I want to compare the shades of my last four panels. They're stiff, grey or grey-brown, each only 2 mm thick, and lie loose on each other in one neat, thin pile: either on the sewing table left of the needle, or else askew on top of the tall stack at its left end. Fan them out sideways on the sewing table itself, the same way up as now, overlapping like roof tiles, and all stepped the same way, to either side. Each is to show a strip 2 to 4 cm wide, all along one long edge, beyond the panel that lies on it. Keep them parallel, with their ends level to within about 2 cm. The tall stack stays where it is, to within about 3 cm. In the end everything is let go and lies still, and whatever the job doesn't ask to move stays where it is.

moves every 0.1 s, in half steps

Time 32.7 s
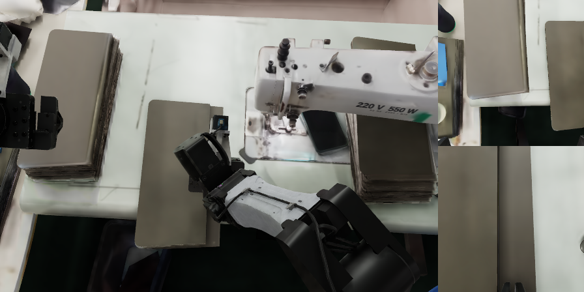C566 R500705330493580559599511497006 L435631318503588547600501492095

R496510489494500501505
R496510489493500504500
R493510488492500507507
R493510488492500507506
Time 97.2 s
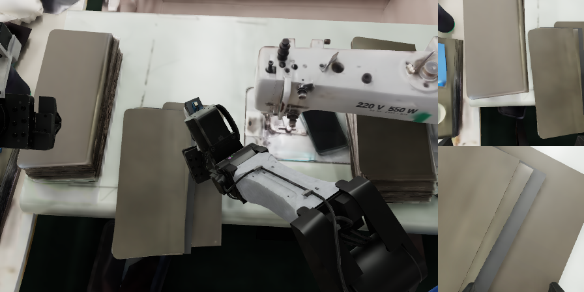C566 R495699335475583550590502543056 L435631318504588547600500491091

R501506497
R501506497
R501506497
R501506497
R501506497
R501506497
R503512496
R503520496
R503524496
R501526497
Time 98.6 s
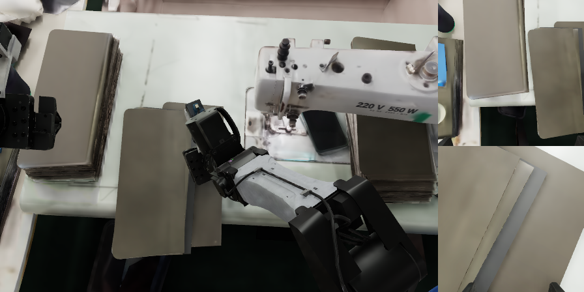C566 R495701334474583550590502543056 L435631318504588547600500491091

R501534497
R501534497
R501534497
R503536496
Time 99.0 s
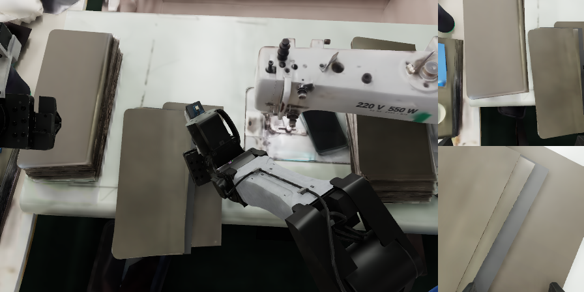C566 R495702335474582550590502543056 L435631318504588547600500491091

R503536496
R503536496
R503530496
R503526496
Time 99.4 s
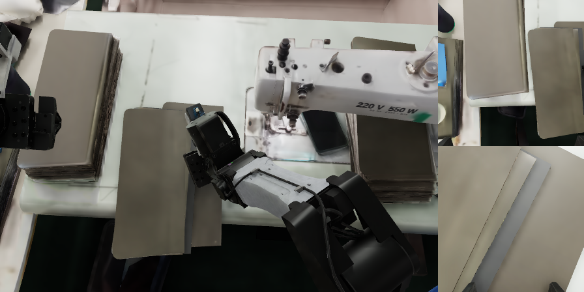C566 R495704334474583550590502543056 L435631318504588547600500491091

R501524497
R503524496
R503526496
R503522496
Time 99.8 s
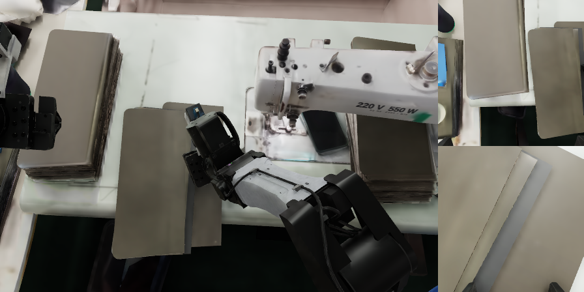C566 R495704335474582551590502543056 L435631318504588547600500491091

R503518494
R507518492495500496500
R508518489494500494500
R508518489494500494500
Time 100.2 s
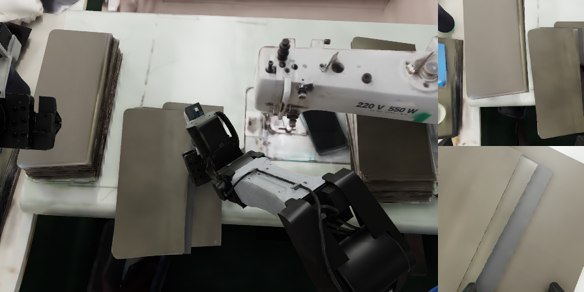C566 R494704336473581552590502543056 L435631318504588547600500491091

R509518488493500495500
R509518488492500498500
R509516488493500499500
R512516489492500498500
R513516491492500498500
R516516491492500498492
R519516492492502498492
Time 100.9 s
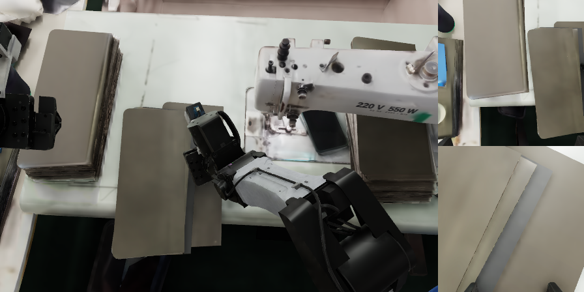C566 R494705336472581551590504543051 L435631318504588547600500491091

R520516491492502498490
R520516491492500498494
R520516491492500498491
R519516489491500496494
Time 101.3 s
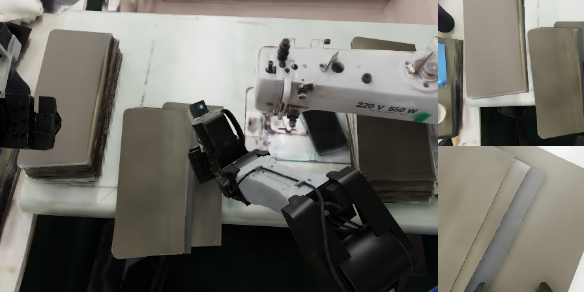C566 R496705337471581551590505543040 L435631318504588547600500491091

R519516489492500498492
R521516488492500498495
R521516488490498499492
R520516487490498499494
